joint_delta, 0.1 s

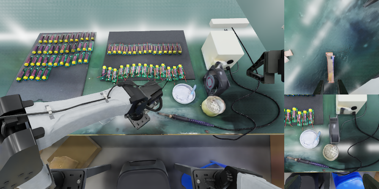R joints -12 78 99 -84 -6 -10, 279 -352 304, 46 0 -89, -1 -100 0, 92. L joints -53 118 85 -57 0 0, 232 6 25, 0 0 -100, -79 -61 0, 21. Camera 85 -27 573, 44 2 -90, 0 -100 -2

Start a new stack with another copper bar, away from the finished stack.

L511477533469499482501
